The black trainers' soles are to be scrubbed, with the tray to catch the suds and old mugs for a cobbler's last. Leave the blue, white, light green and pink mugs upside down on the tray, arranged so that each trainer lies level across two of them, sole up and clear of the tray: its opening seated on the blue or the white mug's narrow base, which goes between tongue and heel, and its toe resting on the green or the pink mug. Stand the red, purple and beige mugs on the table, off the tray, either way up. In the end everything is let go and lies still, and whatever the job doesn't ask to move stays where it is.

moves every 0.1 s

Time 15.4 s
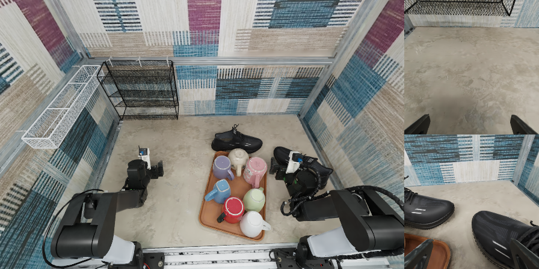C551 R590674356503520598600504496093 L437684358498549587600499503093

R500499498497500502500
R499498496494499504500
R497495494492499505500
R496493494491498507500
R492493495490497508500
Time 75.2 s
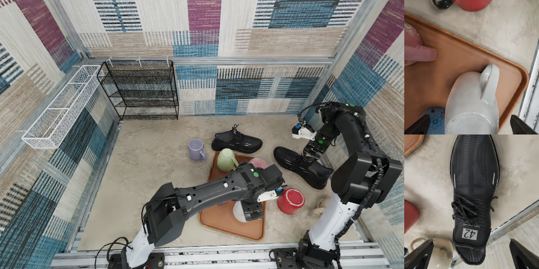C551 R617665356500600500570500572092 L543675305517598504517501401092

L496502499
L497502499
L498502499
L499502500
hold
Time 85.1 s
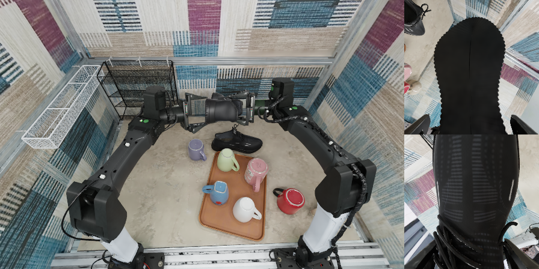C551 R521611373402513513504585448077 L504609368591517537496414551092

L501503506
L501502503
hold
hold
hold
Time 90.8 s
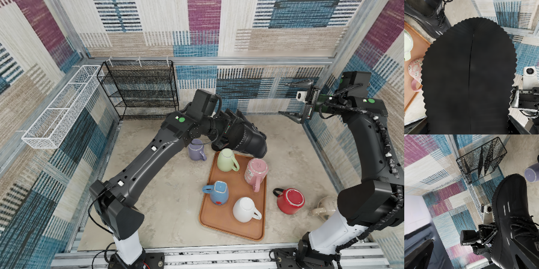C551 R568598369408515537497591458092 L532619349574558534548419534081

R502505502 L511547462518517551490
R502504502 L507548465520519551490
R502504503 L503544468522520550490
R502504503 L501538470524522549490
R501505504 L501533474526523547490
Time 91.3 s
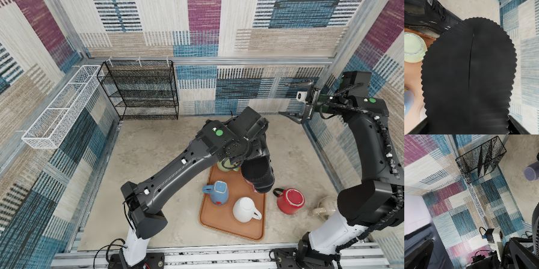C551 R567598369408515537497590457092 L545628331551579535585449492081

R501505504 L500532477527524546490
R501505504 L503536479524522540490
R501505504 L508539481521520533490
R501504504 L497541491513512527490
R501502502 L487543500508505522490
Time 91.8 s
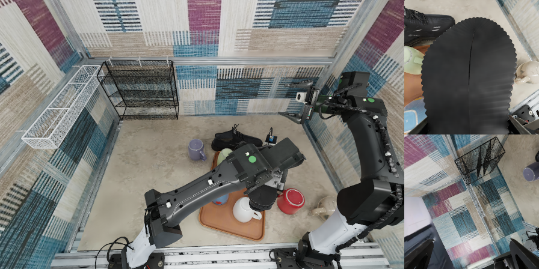C551 R568599370408516537497590456092 L553638318537584540588483456081

L483534508505499517490
L482519512505497512490
L485500512506496506490
L485498512506496506490
L483500511505495506490
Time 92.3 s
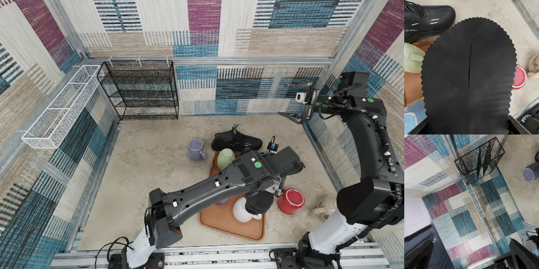C551 R568599370408516537497589455092 L553644318532586540588489453081

L482500510505495507490
L483500508504496506490
L486499505503497505490
L490499502502498504490
L494499500
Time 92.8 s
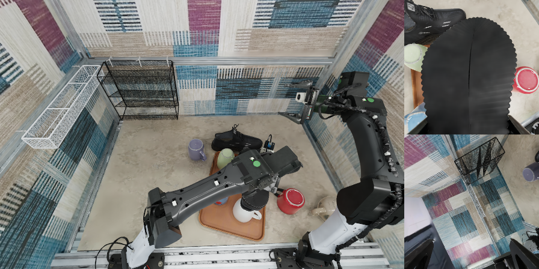C551 R568599370408516537497589455092 L549645321526586544590496456081

L497499499
L500498499
L501498499
L502498499
L502497500
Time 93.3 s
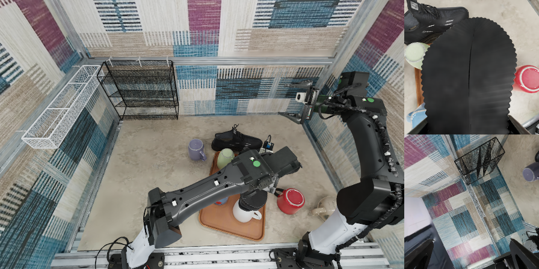C551 R568599370408516537497590455092 L548645321524586544590497457081

L502497500
L502497500
L502498500
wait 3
L503507501499500499490
L504513503
L505518503499500498490
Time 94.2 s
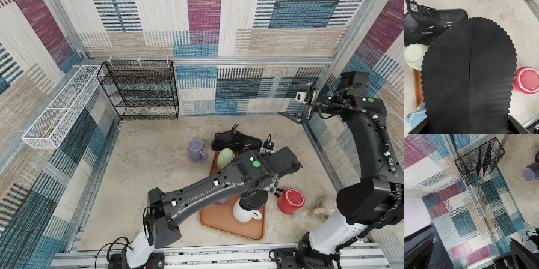C551 R568599370408516537497590456092 L548645321525586545590497457081

L504521503
L504519502
L505516502
L504514500499500498490
L502514499
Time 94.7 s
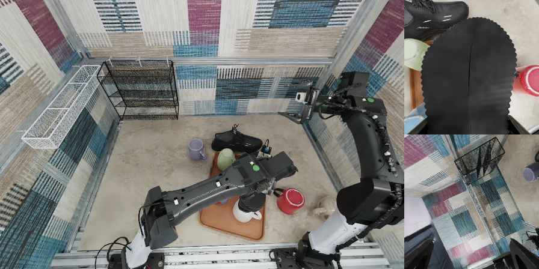C551 R568599370408516537497590456092 L548652321524586545590497457081

L501511499
L501508499
L502505500
L502504499
L501504499
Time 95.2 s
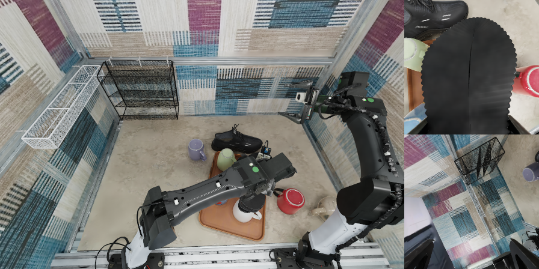C551 R568599370408516537497590456092 L548653321525586545590497457081

L500505499
L500505499
L500504499
hold
hold
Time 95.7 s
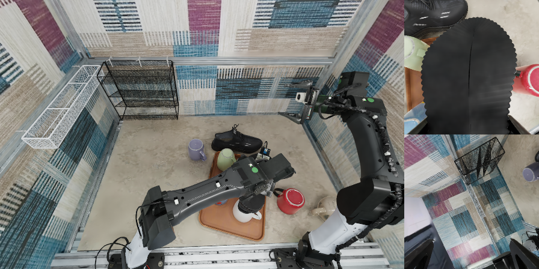C551 R568599370408516537497590456092 L548654321525586544590496457081

hold
hold
hold
R498515506511498490500 L500500500499500501514
R497531513522497481500 L500500500499500501513
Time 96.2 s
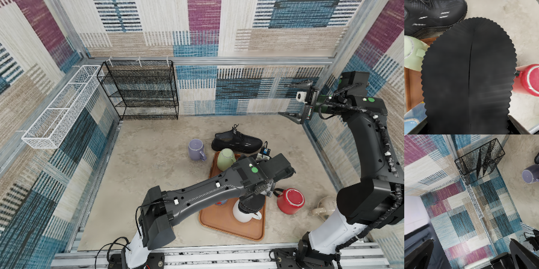C551 R568599370409516537499591458092 L548654321525586544590495457081

R497551520533493470500 L500500500499500501512
R496568525539490462500 L499502499
R496574525542485459500 L497500498499500503500
R497572523544481457500 L495496497498500504500
R497567520544476458500 L493492496498500505500
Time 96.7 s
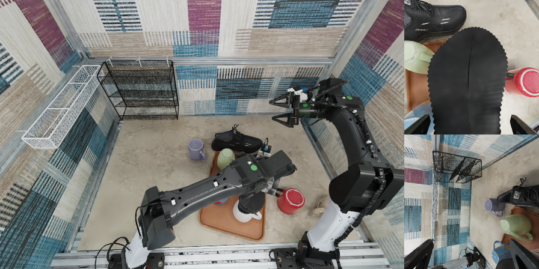C551 R565621378415538536544589511092 L549649322528585545590493457092

R497564518544473458500 L490494495497500508500
R497563516543469460500 L487497497497499510500
R497563514541466461500 L486499499497498512500
R497561514540463462500 L472497511500493512500
R497561513538461463500 L457493523504487512500
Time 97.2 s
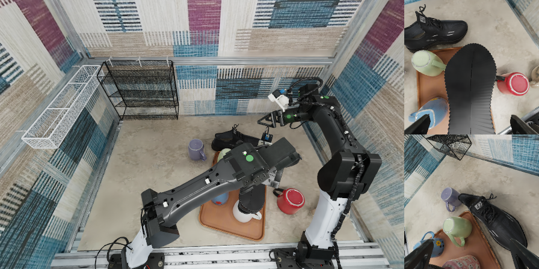C551 R564639384423556531560547565092 L547636322530583547590491458092

R496560512537459465500 L439492531506482513500
R495559512536457466500 L429482534508479510500
R489560515533459470500 L433478526508482508500
R484560517530461474500 L441483518506485507500
R479556512518472482500 L464498509503491507500
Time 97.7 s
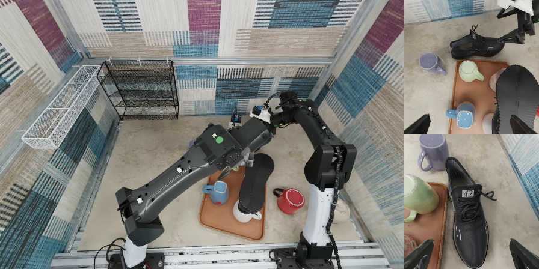C551 R559659389434572523524491597092 L524625334514579559598497480092

R477551506508482490500 L482511504499495508500
R485535502502492495500 L495518501498498509500
R494524499499497497500 L498518501498499508500
R500519498497500498500 L499517501498500508500
R501518497496501498500 L499517501498500508500
